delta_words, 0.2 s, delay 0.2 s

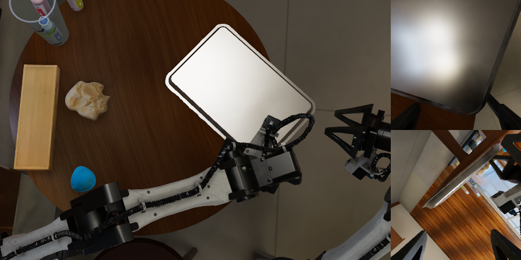R 300 1026 212, -89 32 33, -46 -65 -60, 78. L 126 1073 140, 18 93 33, 90 -2 -44, 93. Camera 1091, 0 98 19, 100 0 0

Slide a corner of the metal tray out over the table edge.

R left 8 down 40 near 9 tipnear 26 cw 12 tipleft 21 close 11 L right 9 up 10 away 8 tipaway 3 ccw 5 open 1
